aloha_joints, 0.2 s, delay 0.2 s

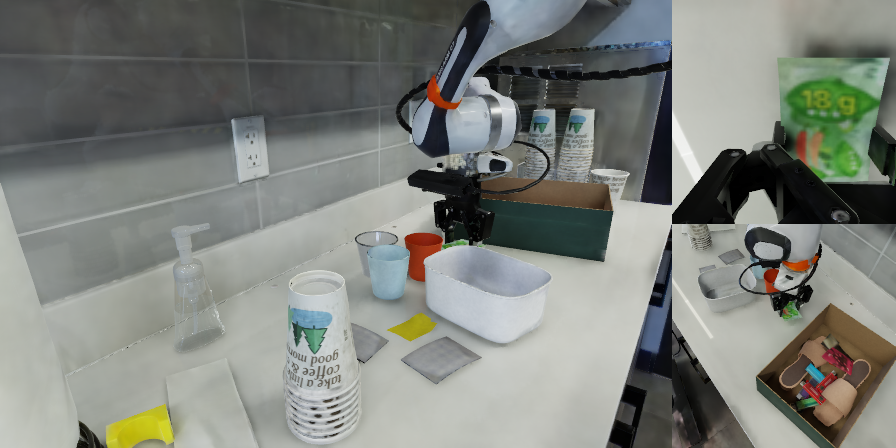R joints 9 34 -26 -114 23 142 63, 572 -176 26, -3 0 -100, 100 -8 -3, 57. Camera 84 534 373, 75 -58 -32, -62 -79 -4
[0.158, 0.601, -0.460, -1.991, 0.396, 2.475, 1.091, 0.68]

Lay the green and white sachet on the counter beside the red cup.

[0.124, 0.626, -0.418, -1.994, 0.426, 2.535, 1.064, 0.55]
